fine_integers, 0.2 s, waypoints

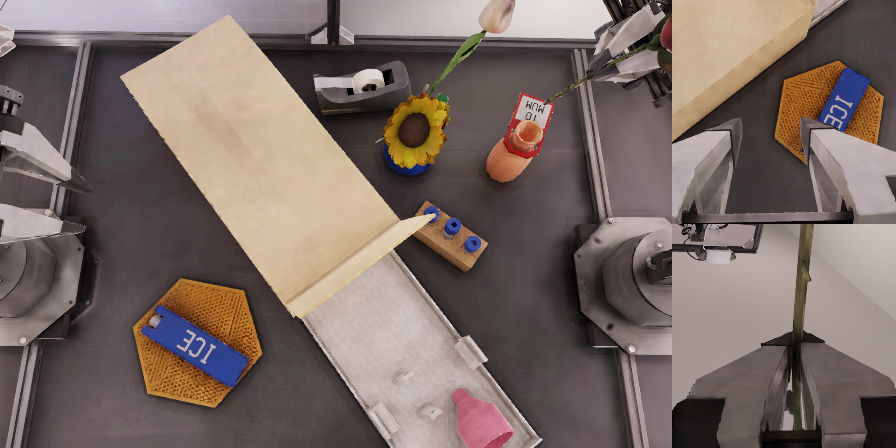R 176 -289 310, -52 85 7, -82 -49 -29, 0. L 1 225 342, 0 -58 -82, -100 0 -1, 32. Camera -148 -5 773, 30 0 -95, 1 -100 1
17637,-28905,31005,-15798,5983,14374,0,80,22458,34214,18696,-18744,5988,3175

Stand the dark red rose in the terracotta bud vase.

19434,-28313,29237,-15006,7700,15434,0,78,22468,34194,18699,-18744,5984,3200
